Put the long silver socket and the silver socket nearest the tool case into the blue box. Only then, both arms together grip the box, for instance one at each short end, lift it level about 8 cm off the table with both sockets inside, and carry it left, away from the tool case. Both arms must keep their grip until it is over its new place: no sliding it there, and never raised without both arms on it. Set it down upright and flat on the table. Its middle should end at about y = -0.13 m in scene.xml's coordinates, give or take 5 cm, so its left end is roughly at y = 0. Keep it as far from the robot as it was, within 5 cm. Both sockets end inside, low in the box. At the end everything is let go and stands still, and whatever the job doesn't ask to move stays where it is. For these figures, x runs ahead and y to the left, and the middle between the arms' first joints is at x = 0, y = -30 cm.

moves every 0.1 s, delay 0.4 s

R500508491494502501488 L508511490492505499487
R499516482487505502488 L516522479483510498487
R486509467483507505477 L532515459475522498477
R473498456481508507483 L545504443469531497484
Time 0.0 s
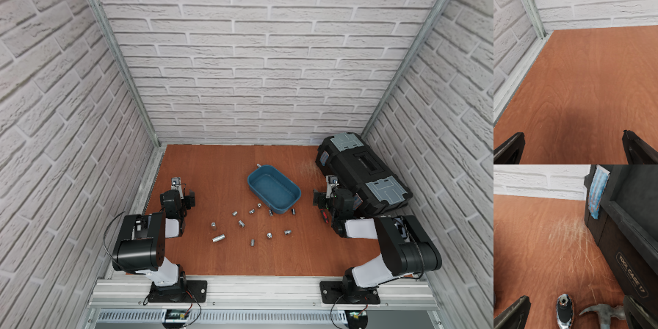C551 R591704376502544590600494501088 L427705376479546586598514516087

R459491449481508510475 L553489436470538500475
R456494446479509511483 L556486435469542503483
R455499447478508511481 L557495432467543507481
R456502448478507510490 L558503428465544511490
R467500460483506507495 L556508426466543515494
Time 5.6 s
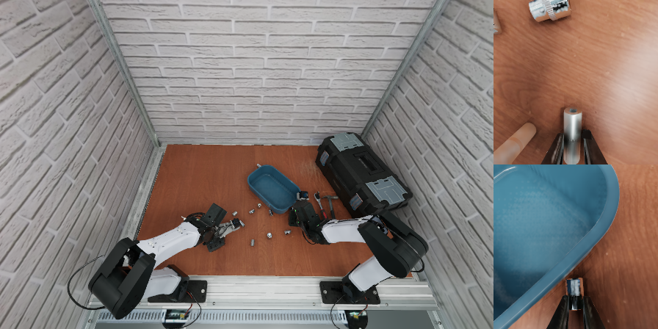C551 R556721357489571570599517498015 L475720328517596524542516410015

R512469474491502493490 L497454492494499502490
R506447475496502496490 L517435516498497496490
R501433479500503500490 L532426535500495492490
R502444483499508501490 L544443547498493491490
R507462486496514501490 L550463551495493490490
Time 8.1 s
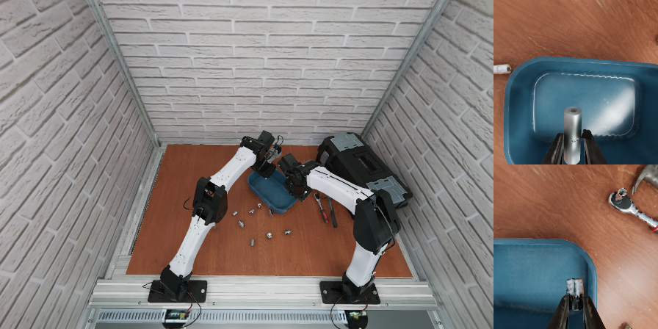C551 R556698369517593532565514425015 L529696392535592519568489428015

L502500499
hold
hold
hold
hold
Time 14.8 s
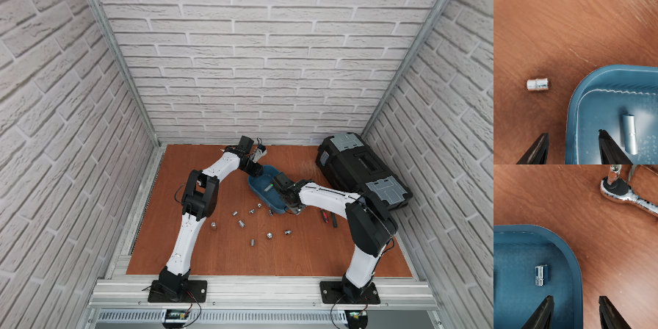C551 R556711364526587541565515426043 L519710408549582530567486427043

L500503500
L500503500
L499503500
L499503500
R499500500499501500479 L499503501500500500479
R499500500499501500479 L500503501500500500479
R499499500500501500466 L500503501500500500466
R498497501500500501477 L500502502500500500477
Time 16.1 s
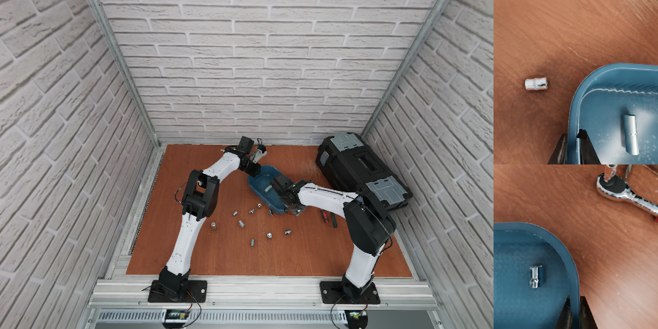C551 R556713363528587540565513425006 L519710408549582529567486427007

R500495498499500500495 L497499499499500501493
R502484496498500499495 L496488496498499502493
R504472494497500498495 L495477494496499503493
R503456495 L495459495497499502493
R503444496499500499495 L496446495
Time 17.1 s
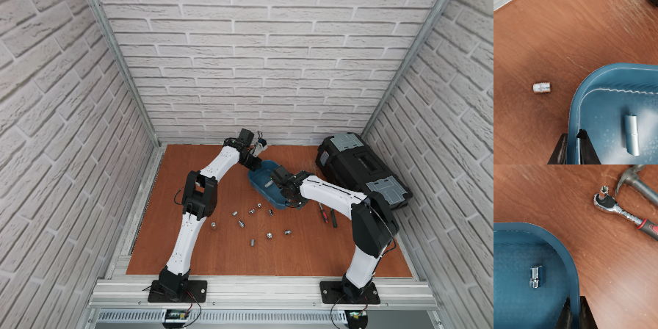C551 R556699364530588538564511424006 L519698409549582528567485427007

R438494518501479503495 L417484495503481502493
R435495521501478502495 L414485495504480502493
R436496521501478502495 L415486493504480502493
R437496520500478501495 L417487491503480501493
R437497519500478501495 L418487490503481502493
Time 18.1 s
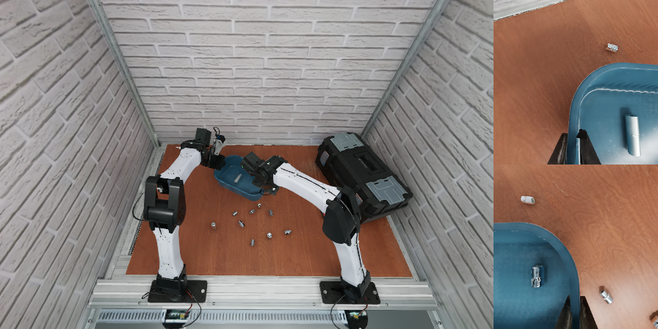C551 R523691373515588545586510450006 L473691404538582542587483453007

R479517510504495505495 L485511500506495502493
R487530504502496504495 L492523498504497502493
R491536502501497504495 L495528497503498502493
R495526501501498503495 L497521497502499501493
R499516501501498502495 L500515497501499499493
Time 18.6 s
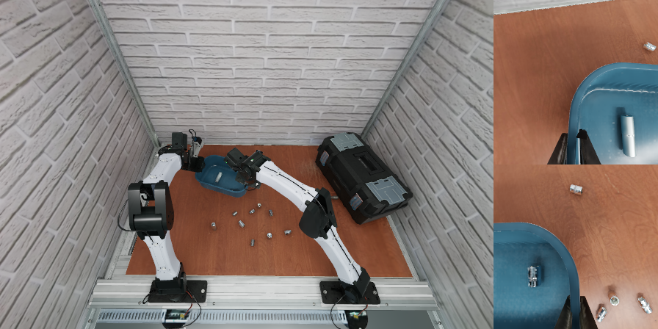C551 R507693380507588548593512465006 L453693402530582549593485468007

R499504502 L501503499
L501497500
R501496501 L501494500
R501495501 L501494499
R501495501 L501494499
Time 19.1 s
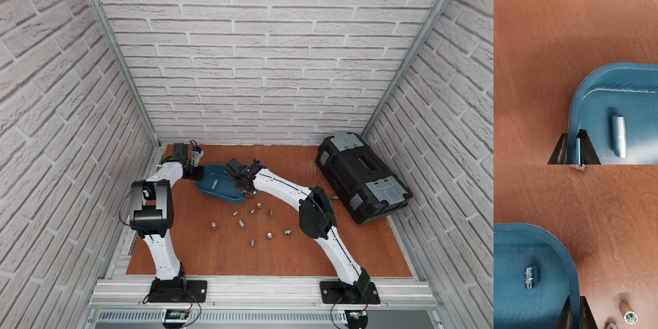C551 R505705379506588546593512466006 L450704400527583549595487470007

R501494501 L501494499
R501494501 L502494499
R500493500 L502493499
R499493500 L501492500
R499494500 L500492501
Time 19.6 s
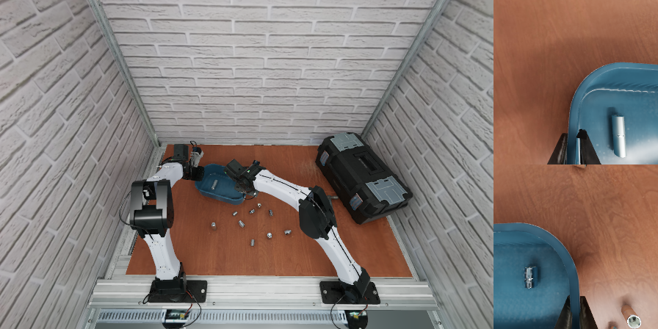C551 R505707379505588547593513466006 L450705400526583549595487470007

R499495501 L500492501
R499497501 L501494501
L500497500
R498501500
R498502499
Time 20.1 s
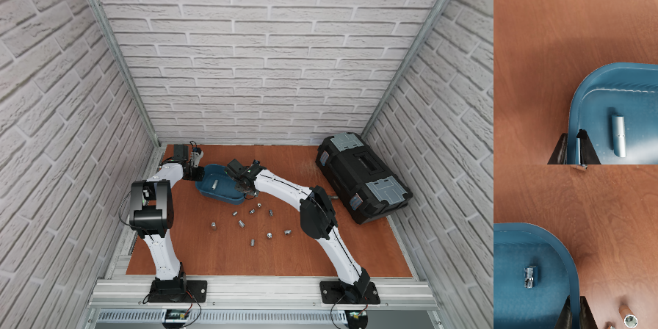C551 R505706379505588548594512467006 L451705399527583549595486471007

R498502499
R498501500
hold
R498501500
R498501499
R498501500
hold
R497503502500500501506 L500501503501501500506
R495505503501500502500 L499502505502501500500
R495511504 L499509505
R494517504 L499516505
R496522503 L499521503
R497526501499500500500 L499526500498500500500
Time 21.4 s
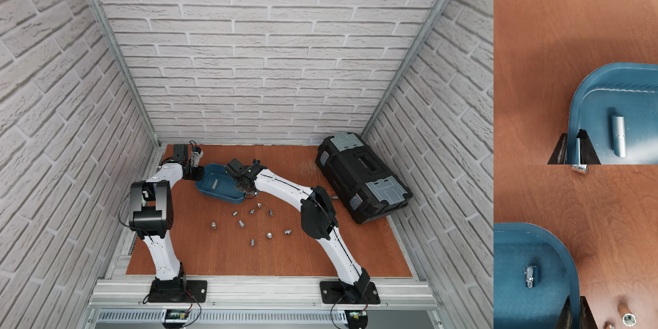C551 R506705379505588548594513467006 L451704399527582550595486471007

R498525500 L500525499497501500500
R499522499 L501524499496501500500
R500521500 L501523499496501500500
R500520499 L501522498495500500500
R500519499499500498514 L500521497495500500514
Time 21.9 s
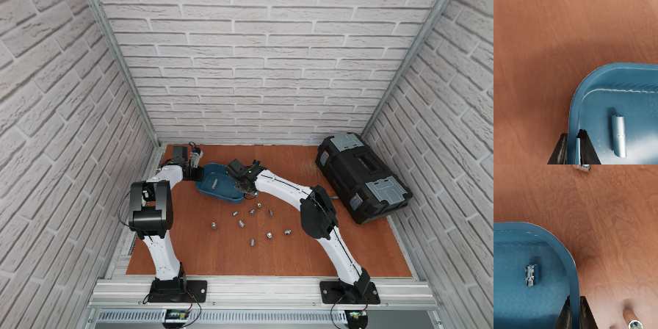C551 R505707380503587548593515467006 L450705401528580553595487470008

R500518499499500498513 L500521497495500500511
R501518499499500497528 L499521497495500500526
R502517499499501497520 L500521495494500500519
R506516496498501495511 L499516492493500501511
R509513493497501494500 L499507490494500501500
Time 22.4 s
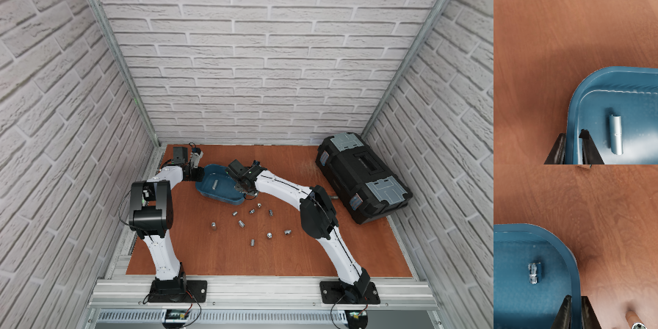C551 R504708380502588548593516468014 L450706401528579554594488470015

R513492491496500494500 L497488489494500501500
R515472490496500494500 L495472489493500500500
R512450492499501496525 L493448495498501501525
R506431496502502500525 L490428502503501501525
R500437485504503502537 L486434489506501501537
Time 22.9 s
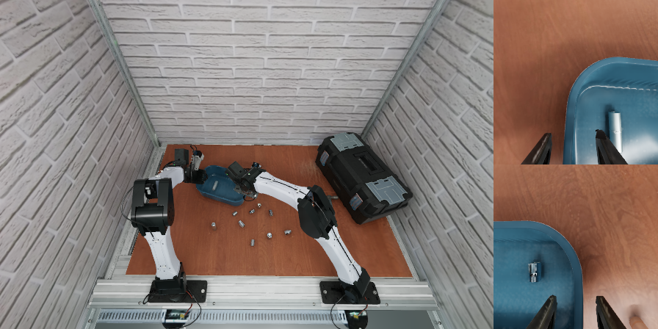C551 R505711380503588547593514467038 L451711400528582550594485470037

R496450471504503502524 L484447474506501501524
R497468463502502500514 L485470464502500501514
R498476464502501499500 L488487463
R504480480502502499500 L493495475
R509480493503504500500 L496496484
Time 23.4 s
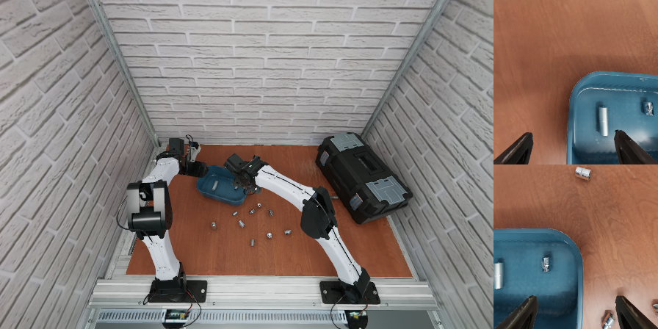C551 R504698378503588547594514467080 L448696400529582550594486470078

R510478501504504501500 L498492492
R511478503504504501500 L499490494
R511478503504504501500 L498489494
R511477504504504501500 L498489495
R509478504504503501500 L498490496
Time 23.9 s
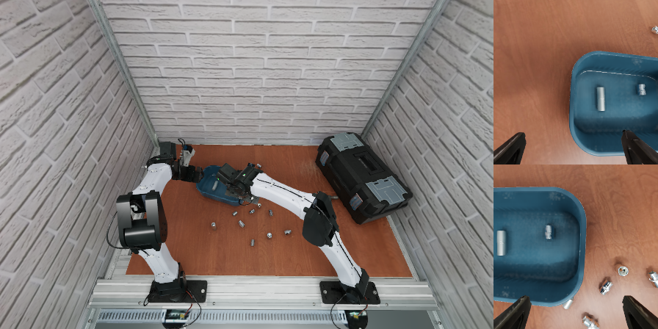C551 R500697366503589545595511471087 L444693391528582549594485470086

R507486503503503500500 L499494497
R504495502 L500498498
hold
R499502500
R498502500
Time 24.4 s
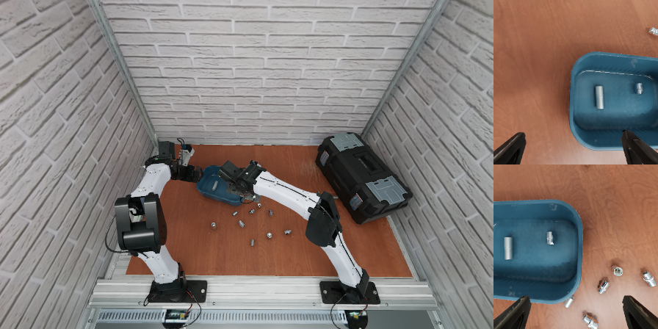C551 R502692367503588548594514469087 L444690390528582551594486470086

R497502500
R497502501
R497502501
R498503500
R499505500
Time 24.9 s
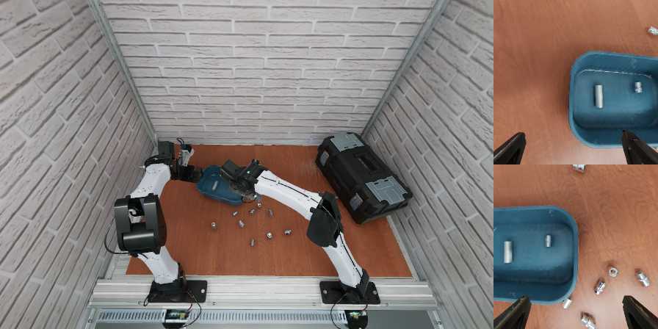C551 R503691367504588548594513467087 L444690389528582550594486469086

R499506499
R499506499
R500506499
R500506499
R500505499
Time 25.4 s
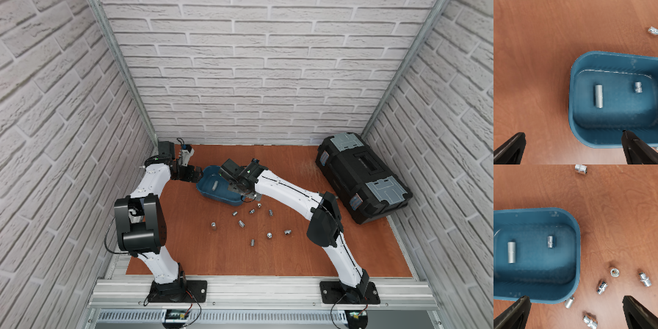C551 R503690367504587549593514467087 L444690389528582550594486469086

R500505499
R500503499
hold
hold
hold
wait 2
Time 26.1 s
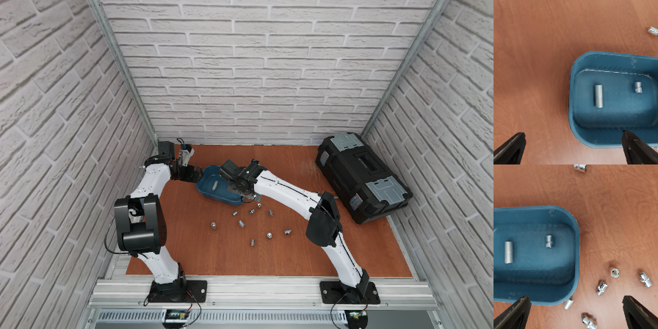C551 R503691367504587548594513467087 L444690389528582550594486469086

done
